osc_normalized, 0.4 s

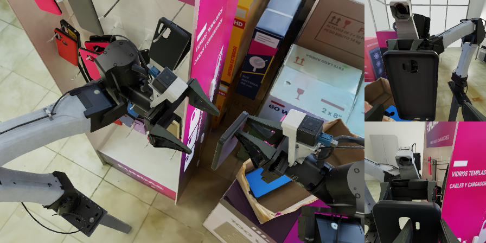R 292 -17 376, 8 99 7, 100 -8 0, 32. L 255 50 351, -6 -100 0, -100 6 -1, 91. Camera 65 -33 809, 37 24 -90, 54 -84 0

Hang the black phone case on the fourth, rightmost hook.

[0.000, 0.001, 0.003, 0.002, -0.007, 0.010, 0.40, 0.003, -0.003, 0.002, 0.002, -0.007, 0.003, -1.00]
